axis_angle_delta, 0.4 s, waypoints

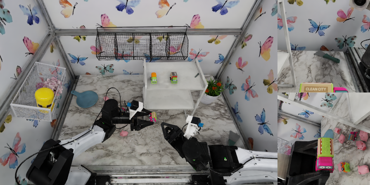R 160 -51 292, 83 48 -28, -1 -48 -88, 41. L 222 9 264, -1 -100 -3, -100 1 2, 46. Camera -126 68 872, 63 -1 -77, -1 -100 1

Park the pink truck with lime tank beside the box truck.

right position: 0.0 0.0 0.0; rotation: 0.70 -0.10 -0.71 0.1; gripper: 4.1
left position: -0.1 0.0 0.4; rotation: -0.46 -0.85 -0.25 1.5; gripper: 4.1
